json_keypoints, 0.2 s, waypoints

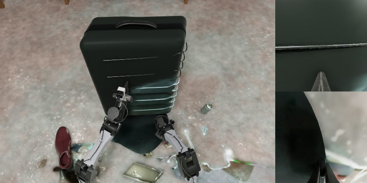R 395 -179 19, 14 -10 -98, -54 -84 1, 10. L 555 58 483, 91 -26 31, -28 -96 1, 0. Camera 16 -13 1436, 46 1 -89, 0 -100 -1
{"right": {"points": [377.7, -166.5, 136.8, 402.8, -166.3, 18.5, 386.6, -191.3, 18.8]}, "left": {"points": [445.5, 89.2, 446.0, 552.4, 47.9, 482.9, 558.0, 67.1, 482.8]}}

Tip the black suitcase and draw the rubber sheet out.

{"right": {"points": [367.5, -198.2, 146.9, 390.1, -200.4, 28.6, 379.5, -217.4, 28.6]}, "left": {"points": [449.9, 88.9, 436.5, 558.5, 47.9, 468.8, 563.9, 67.2, 468.9]}}
